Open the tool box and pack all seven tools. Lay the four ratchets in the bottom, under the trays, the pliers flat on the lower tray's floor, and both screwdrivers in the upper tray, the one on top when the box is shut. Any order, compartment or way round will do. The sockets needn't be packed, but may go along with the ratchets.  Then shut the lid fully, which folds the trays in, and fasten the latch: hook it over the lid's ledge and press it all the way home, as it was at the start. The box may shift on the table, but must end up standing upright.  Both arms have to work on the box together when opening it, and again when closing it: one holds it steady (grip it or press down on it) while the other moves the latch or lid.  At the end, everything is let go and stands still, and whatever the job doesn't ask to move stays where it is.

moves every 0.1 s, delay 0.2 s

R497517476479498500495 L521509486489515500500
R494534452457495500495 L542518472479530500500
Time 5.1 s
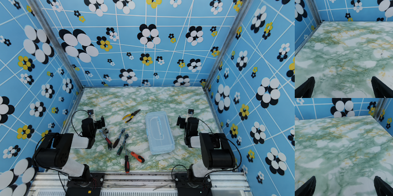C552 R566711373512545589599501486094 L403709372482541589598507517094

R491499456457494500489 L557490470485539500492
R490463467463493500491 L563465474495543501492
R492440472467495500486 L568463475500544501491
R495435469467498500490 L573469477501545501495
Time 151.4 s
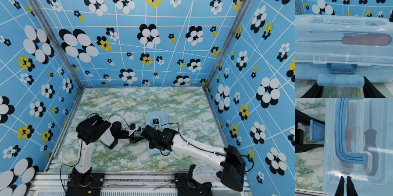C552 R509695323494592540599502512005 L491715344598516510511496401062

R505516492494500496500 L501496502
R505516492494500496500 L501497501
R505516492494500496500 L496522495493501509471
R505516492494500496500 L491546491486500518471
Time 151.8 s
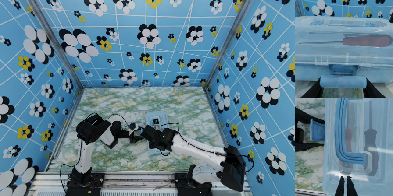C552 R509695323494592540599502512005 L492714344598516509510497401062

R505516492494500496500 L489540490487500525485
R505516492494500495500 L486534486487500530489
R506515492494500495500 L483529485487499535489
R506515492495500495500 L481526485487499536489
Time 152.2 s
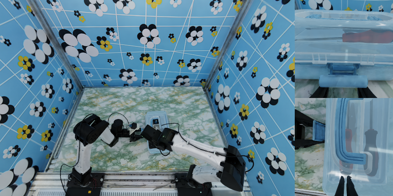C552 R509695323493591540599502512005 L492716345597524507508497400045

R506514492495500496500 L482524487488498537490
R506514492495500496500 L482522488490498536490
R506514492495499496500 L483521488490498536490
R506515492495500495500 L482520488491498535490
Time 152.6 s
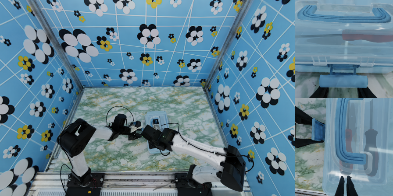C552 R509695323493591540599502512005 L490714344587548507509497400045

R506515492494500495500 L481519489491498535490
R507515492494500495500 L480517489491498535490
R507514491495500495500 L491509494494499528490
R507514491495500495500 L502501499497500521490
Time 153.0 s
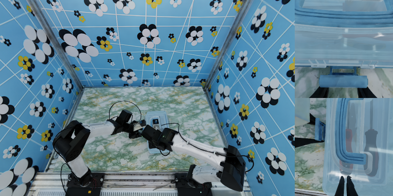C552 R508695324493591540599503512005 L490713345571570505510497400045

R507514491494500495500 L502504500498500515490
R507514491494499495500 L502506500498500509490
R507514491494499495500 L502507499499500505490
R507514491494500495500 L502507499499500503490
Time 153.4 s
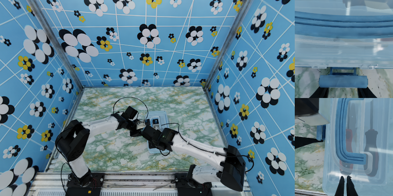C552 R508695324493591540599503512005 L490712345557582503510498400045

R507514491494500495500 L502507499
R507514491494500495500 L502507499
R507514491494500495500 L502507499
R507514491494499495500 L502505499
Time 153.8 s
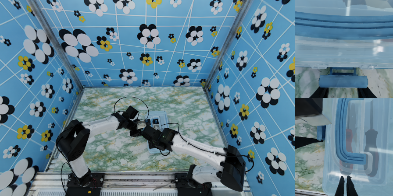C552 R508695324493591540599503512005 L490712345555583503510498400045

R507514491494499495500 L501503499
R507514491494500496500
R507514491494500495500
R507515491494500495500
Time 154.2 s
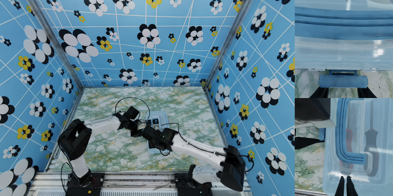C552 R508695324493591540599503512005 L490714345554584503510498400045

R507515491494500495500 L505500502500501502490
R507514491494500495500 L509501504501502505490
R507514491494499495500 L516499506502502500490
R507514490494499495500 L522495507503502492490
R507514490494500495500 L520491507504502484490
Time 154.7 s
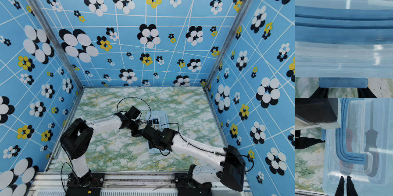C552 R508695324493591541599503512005 L492715345550587502509498400045

R507514490494500495500 L521490507505502478490
R507514490494500495500 L515498502503501478490
R507514490494499496500 L506504497501499482490
R506514490494499496500 L503502497500498488490
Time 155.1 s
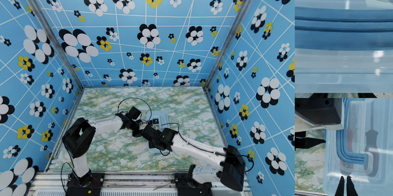C552 R509695324493591541599502512005 L493716346557582502507498400045

R506515490494499495500 L501501497500498494490
R506516490493499495500 L500501497
R506515490493499495500 L499501497
R506514490494499496500 L499501496
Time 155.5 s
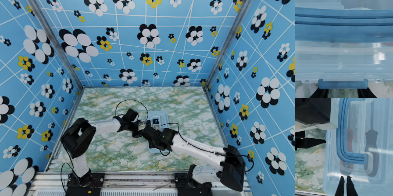C552 R509695324493591541599502512005 L495717346566575502506498400045

R506514490494499496500 L499501497
R506514490494499496500 L509489500502500492515
R506515490493499495500 L520478503505503484515
R506516490493499495500 L510474502506503477512
R506515490493499495500 L499473499506504471500
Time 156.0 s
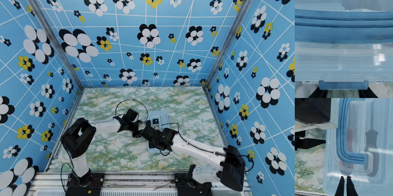C552 R509695324494591541599502512005 L495716346567574503507498400053

R506514490494499496500 L483482495502501474500
R506514490494499496500 L469491495500497480500
R506514490494499496500 L477490498501497487500
R506515490493499495500 L490488498502499491500
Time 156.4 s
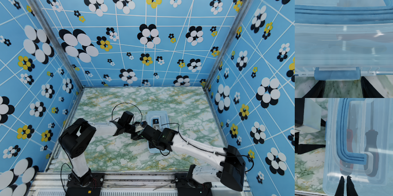C552 R509695324494591541599502512005 L493717344579561503506497400059

R506515490493499495500 L500484500503501493500
R506515490493499495500 L500485500503501494500
R506514490494499496500 L500486501503500495461
R506514490494499496500 L501485502503499495461
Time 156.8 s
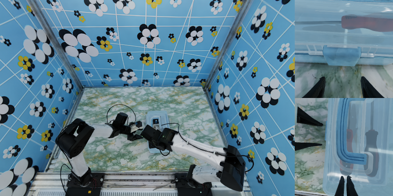C552 R509695324494591541599502512005 L488717345583556504508496400059

R506514490494499496500 L505488502502499495479
R506515490493499495500 L509493501501499495500
R506515490493499495500 L512495500501499496500
R506515490493499495500 L515498499500500496500
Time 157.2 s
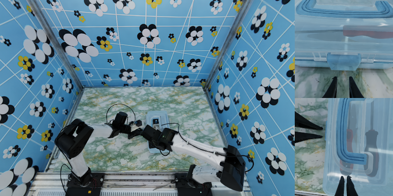C552 R509695324494591541599502512005 L490714346585552506509498400021

R506514490494499496500 L515504497
R506514490494499496500 L514508498499500499500
R506514490494499496500 L510505500
R506515490493499495500 L508502501
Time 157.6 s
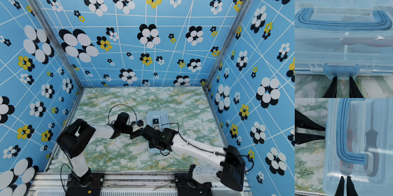C552 R509695324494591541599502512005 L494714345587549505508497400021

R506515490493499495500 L508499502
R506515490493499496500 L508498502
R506514490494499496500 L508497498503503498500
R506514490493499496500 L509496495503505497500
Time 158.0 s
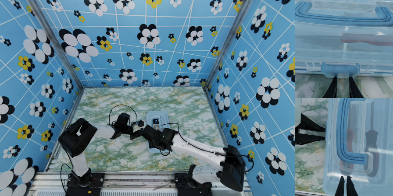C552 R509695324494591541599502512005 L494715345587549505508495400021

R506515490493499495500 L496495494503505496500
R506515490493499495500 L482494492502505496500
R506515490493499496500 L470492495502502495500
R506514490494499496500 L460490500502498496500
R506514490494499496500 L471490502503498497500
R506515490493499496500 L486493498503500498500
R506515490493499495500 L495498494
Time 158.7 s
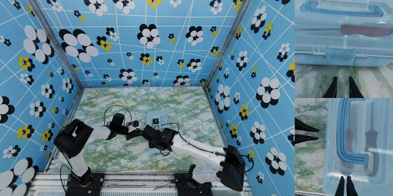C552 R509695324494591541599502512005 L486713345588546506509495401021

R506515490493499495500 L497501493
R506515490493499496500 L497500494
R506514490494499496500 L497499495
R506514490493499496500 L498499496
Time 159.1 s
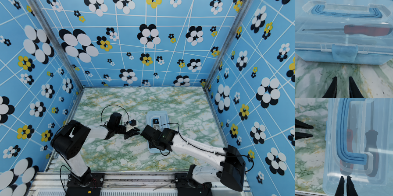C552 R509695324494591541599502512005 L484712345589545507510496401021

R506515490493499495500 L499498498
R506515490493499495500
R506515490493499496500
R506514490494499496500
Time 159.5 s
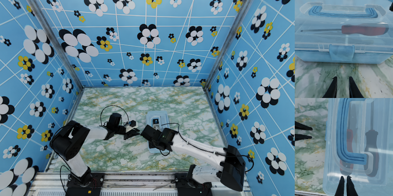C552 R509695324494591541599502512005 L483712344589545506508497400021

R506514490494499496500
R507498490493499496500 L489493500499500502510
R508481491493499495500 L479484499499500504510
R514467488493499495508 L466473499499501507521
R517453488496499497508 L458467499498501509516
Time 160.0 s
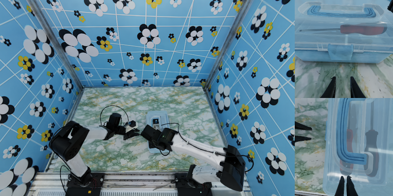C552 R509695324494592540599501512005 L482711343589546506508497400027

R526452485499500499526 L454465498497502511524
R534455481500500500521 L453468493495502512516
R540460478500500499531 L459477488493503511517
R541461478501500499521 L465483485492503510509
